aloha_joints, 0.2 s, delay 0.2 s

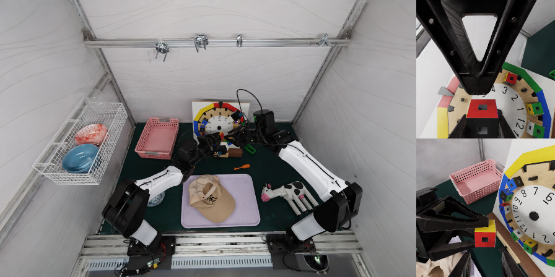R joints 30 90 88 -31 -25 -12, 373 -38 311, 47 73 -49, 81 -58 -9, 34. L joints -32 90 53 37 12 63, 390 7 283, 71 -71 -1, -36 -34 -87, 26. Camera -121 64 881, 64 -1 -77, -2 -100 0
[-0.561, 1.571, 0.934, 0.649, 0.202, 1.105, 0.28, 0.528, 1.567, 1.528, -0.537, -0.441, -0.215, 0.38]

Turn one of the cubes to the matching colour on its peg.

[-0.561, 1.571, 0.934, 0.649, 0.202, 1.105, 0.16, 0.546, 1.574, 1.492, -0.454, -0.418, -0.181, 0.39]
